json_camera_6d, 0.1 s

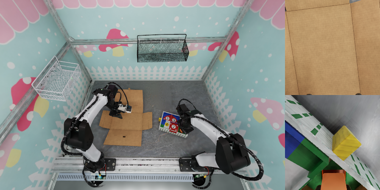R 292 248 848, 12 54 83, 44 72 -53, 23. L -145 137 827, 37 60 71, -18 80 -57, 45. Camera 881, -1 -59 -80
{"right": {"position": [0.292, 0.248, 0.848], "rotation": [0.888, -0.434, 0.154, 0.445, 0.720, -0.532], "gripper": 0.023}, "left": {"position": [-0.145, 0.137, 0.827], "rotation": [0.910, -0.082, -0.406, -0.184, 0.799, -0.573], "gripper": 0.045}}

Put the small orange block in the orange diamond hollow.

{"right": {"position": [0.291, 0.248, 0.851], "rotation": [0.887, -0.434, 0.156, 0.445, 0.720, -0.532], "gripper": 0.013}, "left": {"position": [-0.145, 0.137, 0.827], "rotation": [0.911, -0.082, -0.405, -0.184, 0.798, -0.573], "gripper": 0.044}}
